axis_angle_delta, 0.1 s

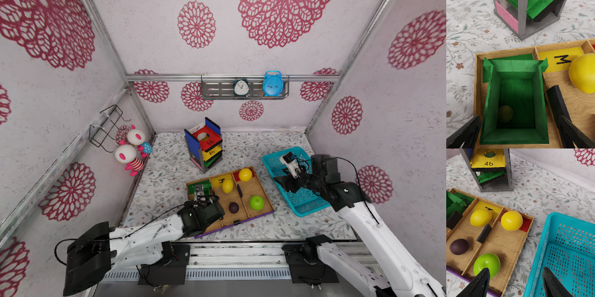R 262 -188 230, 59 49 -65, 64 -77 1, 60. L 207 159 83, 73 6 -68, 10 -99 2, 91. Camera -61 61 800, 64 0 -77, -1 -100 0

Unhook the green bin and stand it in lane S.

right position: 0.0 0.0 0.0; rotation: 0.19 -0.98 -0.03 0.1; gripper: 6.0
left position: -2.6 0.1 4.5; rotation: 0.49 0.36 0.79 1.0; gripper: 9.2
